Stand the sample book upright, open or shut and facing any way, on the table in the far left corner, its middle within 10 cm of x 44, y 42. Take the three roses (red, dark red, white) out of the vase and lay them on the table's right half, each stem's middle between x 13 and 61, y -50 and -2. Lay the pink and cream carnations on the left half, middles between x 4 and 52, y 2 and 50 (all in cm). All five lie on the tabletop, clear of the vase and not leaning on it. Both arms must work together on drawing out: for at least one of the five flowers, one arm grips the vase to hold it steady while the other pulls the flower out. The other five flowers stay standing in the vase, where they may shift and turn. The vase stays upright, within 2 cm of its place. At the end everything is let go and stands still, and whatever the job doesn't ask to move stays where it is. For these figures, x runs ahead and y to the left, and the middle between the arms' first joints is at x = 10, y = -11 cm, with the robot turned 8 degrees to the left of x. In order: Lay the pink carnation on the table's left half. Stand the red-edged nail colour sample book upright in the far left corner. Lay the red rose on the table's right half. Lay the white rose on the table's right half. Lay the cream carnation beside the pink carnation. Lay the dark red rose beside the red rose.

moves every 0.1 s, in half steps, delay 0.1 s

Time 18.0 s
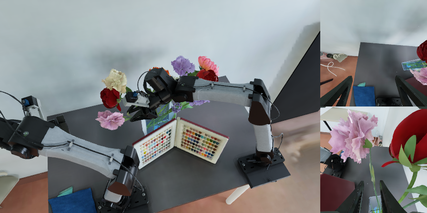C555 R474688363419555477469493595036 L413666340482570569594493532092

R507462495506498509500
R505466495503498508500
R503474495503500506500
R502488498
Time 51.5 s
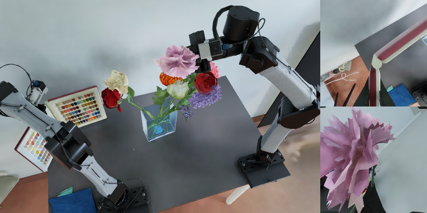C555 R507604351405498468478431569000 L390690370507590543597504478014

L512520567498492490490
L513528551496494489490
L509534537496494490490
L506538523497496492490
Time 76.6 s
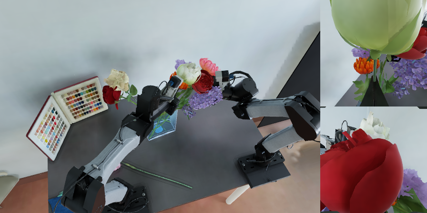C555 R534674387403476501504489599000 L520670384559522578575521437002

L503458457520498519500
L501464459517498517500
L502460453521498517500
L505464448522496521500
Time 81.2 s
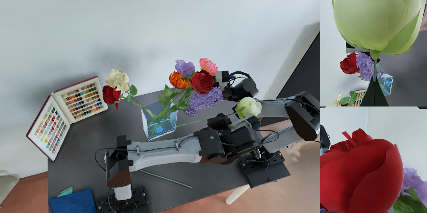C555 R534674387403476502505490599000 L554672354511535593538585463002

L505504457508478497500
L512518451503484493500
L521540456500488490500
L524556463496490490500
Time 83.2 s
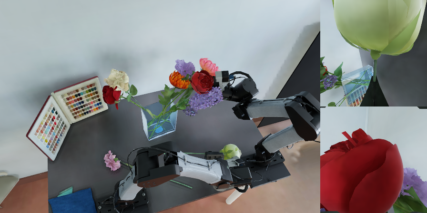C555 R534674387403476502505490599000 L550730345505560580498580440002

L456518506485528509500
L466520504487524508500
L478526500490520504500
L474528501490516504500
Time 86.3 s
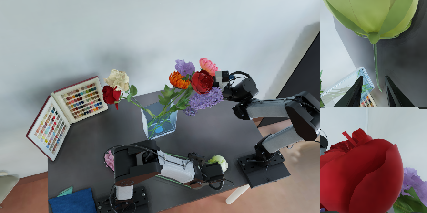C555 R534674387403476502505490599001 L537735342509569571478571433048

L566408493508474474500
L579430509507464472500
L579452523509456472500
L572462528509452470500
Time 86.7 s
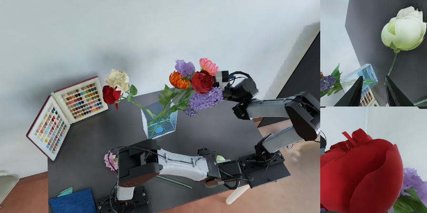C555 R534674387403476502505490599001 L549724343500567574494574433048

L556450531510452464500
L542440533513450459500
L522430533515450457495
L513428530516452454495
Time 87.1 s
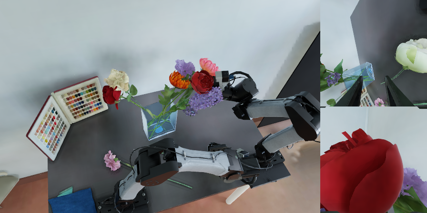C555 R534674387403476502505490599001 L554718346492565576516576437046

L502426524516454454495
L494422523518456454500
L485422521520458454500
L479422518522458453500
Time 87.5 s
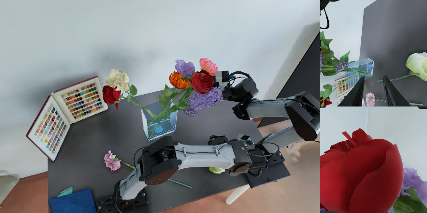C555 R534674387403476502505490599001 L553708350486561578541575448041

L468416516522458453500
L464406512524460449500
L450400515525460447495
L438390517527460445495
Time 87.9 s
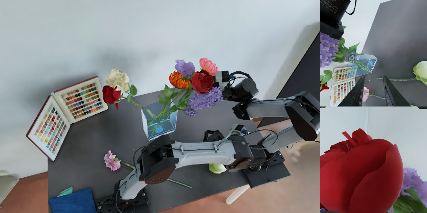C555 R534674387403476502505490599001 L546701351479557579559572464039

L431394524523462445494
L428404531519464448500
L436424528515470459500
L430440531509470468500
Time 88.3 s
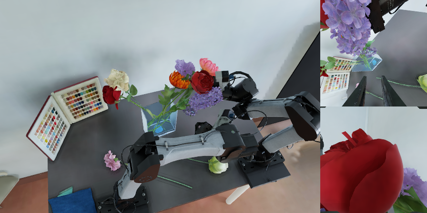C555 R534674387403476502505490599001 L536688356476556580579558483033

L426454531505470473500
L426460531502470475500
L422466532498470476500
L423474534494468477500
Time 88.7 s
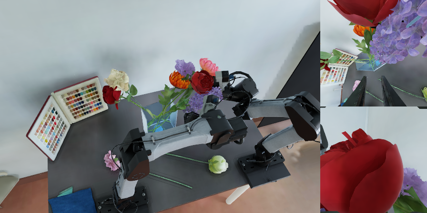C555 R534674387403476502505490599001 L526683363469557576587550497033

L434480528494474479500
L436486530490472477500
L436488531487470474500
L451488523490476479500
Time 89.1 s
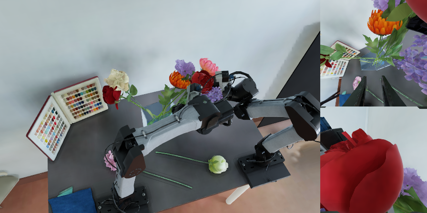C555 R534674387403476502505490599001 L514684370461564566589544511033

L457492524490476475500
L456502526487474472500
L442514530484470466500
L440524529483470462500
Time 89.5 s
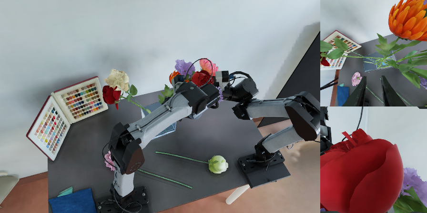C555 R534674387403476502505490599001 L505686377458573554591535524033

L461516511487484472500
L457522495489490471500
L456524490492492469500
L447522487493492471500
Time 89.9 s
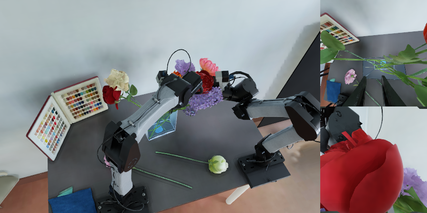C555 R534674387403476502505490599001 L497692381464581545592521534033

L455518486495496474500
L469516483496502478500
L474514480497504482500
L480508481499504484500
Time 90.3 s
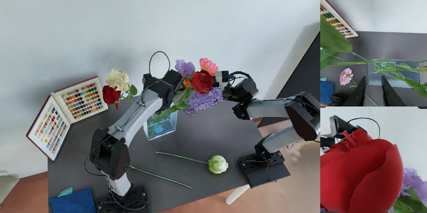C555 R534674387403476502505490599001 L489697381472586543592511539033

L483504485500504486500
L487502486502504487500
L488502488502504489500
L490502488500504490500
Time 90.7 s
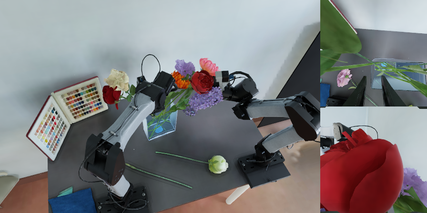C555 R534674387403476502505490599001 L486699380476587543592505539033

L488500488500504490500
L492498489501504492500
L498494488501504494500
L502490489503504495500
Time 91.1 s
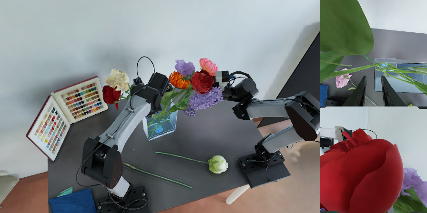C555 R534674387403476502505490599001 L484700379479588543592503540033

L501490492503504495500
L501490492504504497500
L501490492
L501490494
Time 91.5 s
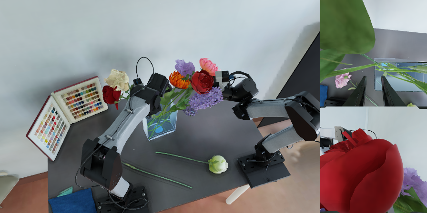C555 R534674387403476502505490599001 L484700379480588544592502539033

L501494496
hold
hold
hold
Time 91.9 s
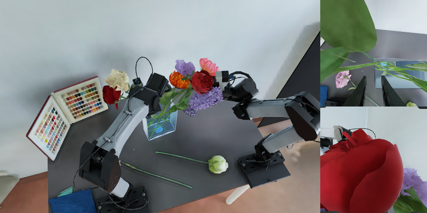C555 R534674387403476502505490599001 L484699378481587545592501538033

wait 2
R498500500500500500522 L502510500
R500500500500500500522 L502518502
R500500500500500500512 L503530504500498500500
L503534504
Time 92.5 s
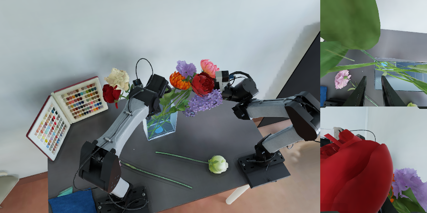C555 R534674387403476502505491599022 L484702379481587545592501538033

L500530502
R494500501 L501524504500496500500
R490502502 L501520504
R488502502 L501520504
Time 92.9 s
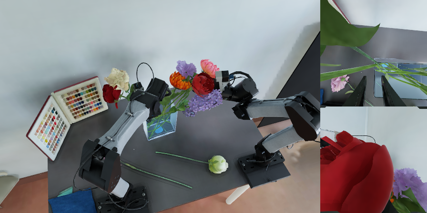C555 R534674386403476502504491599022 L485706379481587544592501538033

R486502502 L501520504
R481504505 L501518504500494500500
R479508506 L501518504
R479508508 L499516504
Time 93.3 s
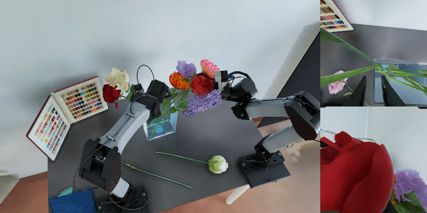C555 R532674386403476501504491600022 L485708379481587544592501538033

R485508507502504500495 L499514504498494500495
R489506506502504500495 L501510504498496500495
R491504506502504500490 L501508504500496500490
R493504507502504500491 L501508504500496500490
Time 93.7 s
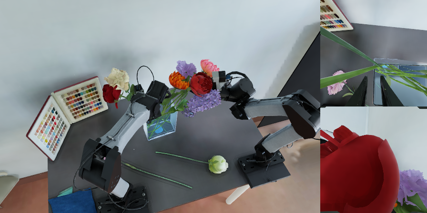C555 R531674386403476501504491600011 L485709379481587545592501539022

R493504507502504500494 L501508504498496500490
R493504507502504500495 L500508502498496500490
R495504507500502500495 L500506502498496500492
R497504507 L500502502500498500494
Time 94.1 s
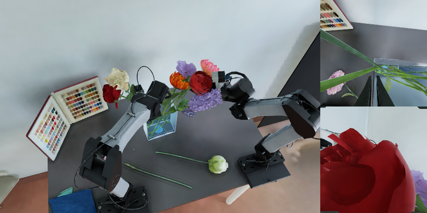C555 R530674386403476502504490599002 L485710379480588543592501540009

R499504504 L498498502500498500495
R498504502 L500498502500500500495
hold
R499502496502498498505
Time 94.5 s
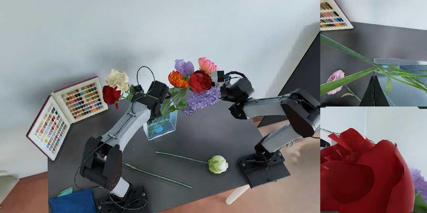C555 R530675387403476503506491599000 L485710379480588543592501540003

hold
hold
R501500496 L500498502502500500505
hold
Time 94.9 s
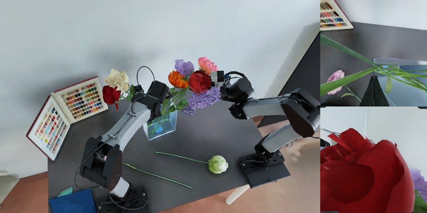C555 R530675387403476503506491599000 L485710379480588543592501540003

R501500496
R501500496
R501500496
hold
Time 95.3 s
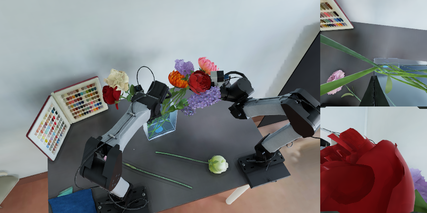C555 R530675387403476503505490599000 L485710379480588543592501540003

hold
R504486501
R507472505
R507472503
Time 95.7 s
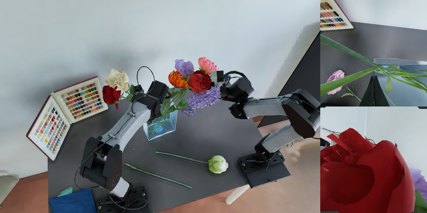C555 R530674387402478502505491599000 L485710379480588543592501540003

R506476501
R507480503
R505480503
R505480503
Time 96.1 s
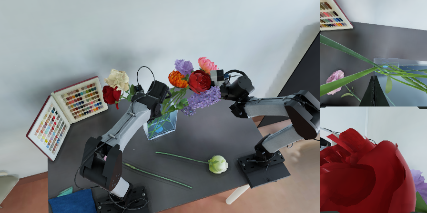C555 R530674387402479502504490599000 L485710379480588543592501540003

R505480503
R505482503
R505484503
R503490504
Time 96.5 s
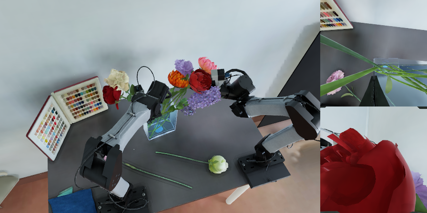C555 R530672387403478501503489599000 L485710379480588543592501540003

R500494502
R500496502
hold
hold
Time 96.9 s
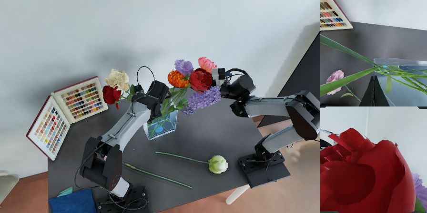C555 R530672387403477501503490599000 L485710379480588543592501540003

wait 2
R503488504500502498500
R505476507
R514454508504502497500
R517442507506500497500
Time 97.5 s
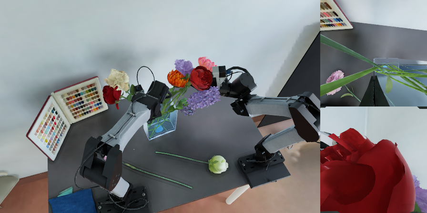C555 R531668389403478503505491599001 L485710379480588544592501540003

R523434504506500497500
R527432503508498497500
R533432500508498497500
R534432498508498497500
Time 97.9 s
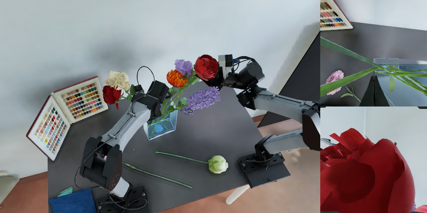C555 R536655391402479504507489599001 L485710379480588544592501540003

R539434493506498497500
R541432491508500497500
R544428484508500497500
R546422476510502496500
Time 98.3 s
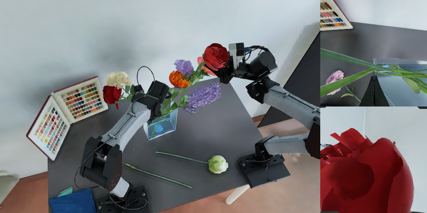C555 R542644391402481506508489599000 L485710379480588544592501540003

R544412464514502498500
R537414457515502495500
R517418460513504494500
R502420463515506493500
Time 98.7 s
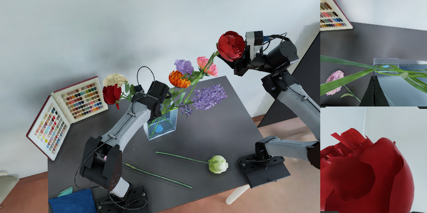C555 R550626384402483508511485598000 L485710379480588544592501540003

R483416460517510495500
R472414456519512495500
R470430469519514495500
R470452489519516495500
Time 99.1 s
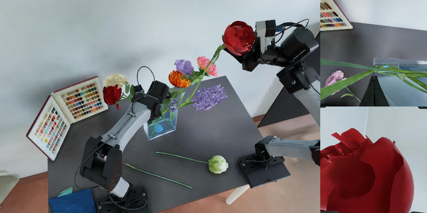C555 R548610372402483507511479597000 L485710379480588544592501540003

R474486513513516496500
R475512531505514493500
R477526532501510492500
R480524526501506492500
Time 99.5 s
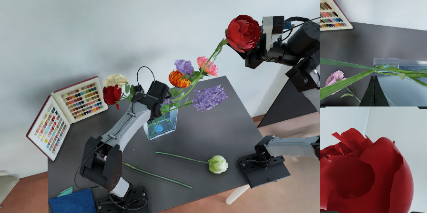C555 R547606372402482512517474595000 L485710379480588544592501540003

R481522520501502494500
R482522515499502494500
R484520513499500494500
R490516510
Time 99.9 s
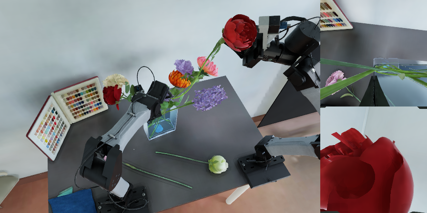C555 R546607373402484513518473595000 L485710379480588544592501540003

R493512507
R496510503
R498508500
R496508503
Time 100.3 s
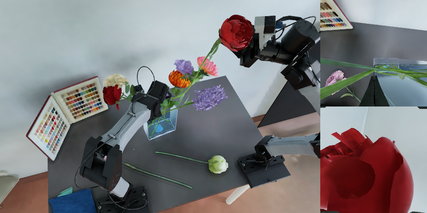C555 R545608374402485514517472595000 L485710379480588544592501540003

R496508503
R496508503
R498508500
R500504500
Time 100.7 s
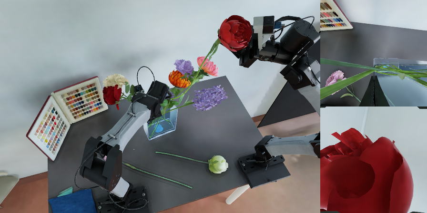C555 R544609375402486514517473595000 L485710379480588544592501540003

hold
hold
hold
R484494503493498495500
R471490509488498490500
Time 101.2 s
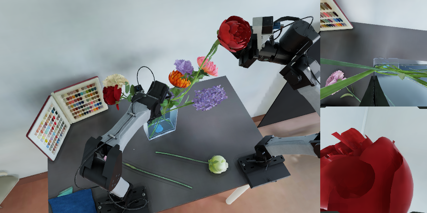C555 R544611375402488513516475595000 L485710379480588544592501540003

R450472515483498485500
R437466523478500481500
R437468523478502479500
R443478522478504479500
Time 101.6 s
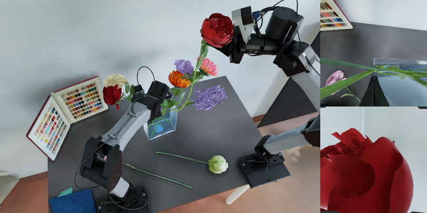C555 R532612378401508509509491599000 L485710379480588544592501540003

R473480509480506481500
R496486501478510481500
R537488489483516485500
R562488483488520488500
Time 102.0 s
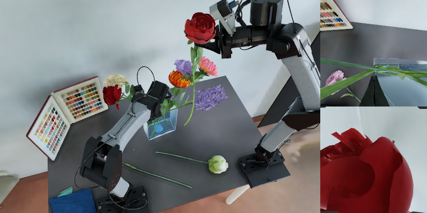C555 R529615379404528509511506599000 L485710379480588544592501540003

R560482483495518495500
R565480487502518498500 L500500500500500500527
R576488485503520495500 L500500500500500500527
R594486481505522495500 L506504499498500498514
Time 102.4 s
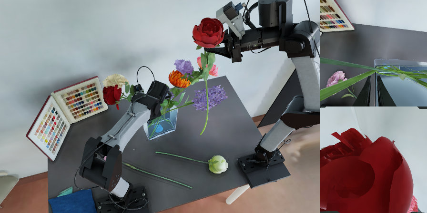C555 R539619375409540515521512597000 L483709380477586546591502541029

R603484486511526496500 L512510498493502495500
R602488492515526495500 L512512498493502495500
R589496499517524493500 L512510500495502493500
R571514522516524487500 L512498500495502495500
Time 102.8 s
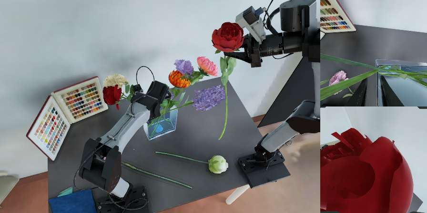C555 R555619374414543528534507594000 L484709379478587544591502541029

R557530545513524481500 L510486500497504496500
R541534550511520480500 L509478503
R527534560509514480500 L509462505502502498500
R520532568509510480500 L510452500500500500500
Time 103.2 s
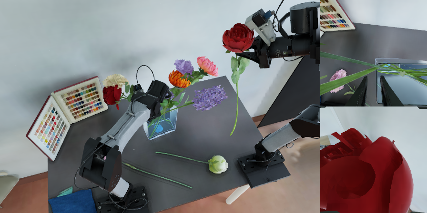C555 R561624382423550539546500589000 L484706378478588542591503541029

R514538577505510481500 L513444502500500500500
R504542581503506481500 L516454501501494506500
R502540581501502484500 L516464499500488512500
R502536581502500486500 L516468499501484516500
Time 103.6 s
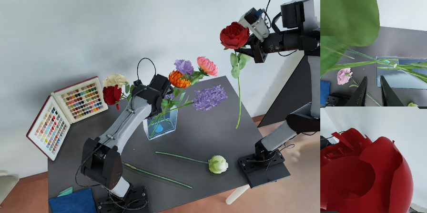C555 R563631393430558542550497587000 L485700376475589539591507541029

R500522555503498491500 L509476505504486511500
R499522551501496494500 L500476510511484514500
R500524555501496496500 L491476508509480519500
R498536569497496494500 L491474508508478525500
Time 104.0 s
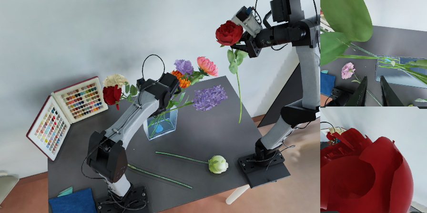C555 R563636403434562542551496586000 L486697375465587536587515548029

R495532554495494495500 L496480511511484518500
R495536552493494495500 L495476515517484517500
R495536554493492497500 L490470514518482519500
R496540560491492497500 L489466516520482523500
